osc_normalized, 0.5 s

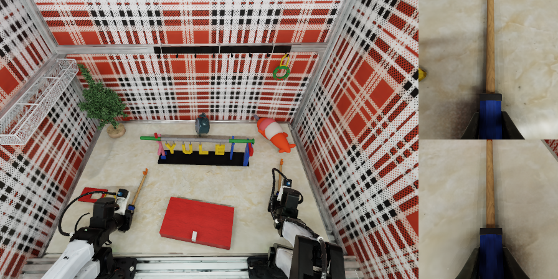R 259 -375 20, 70 -19 -69, -27 -96 0, 24. L 203 276 21, 62 -11 -78, -18 -98 -1, 24. Camera -124 -61 882, 65 -1 -76, -1 -100 0

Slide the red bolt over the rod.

[-0.001, 0.003, 0.006, -0.003, -0.001, 0.002, -0.04, 0.006, 0.000, 0.000, 0.000, 0.000, 0.000, -0.04]
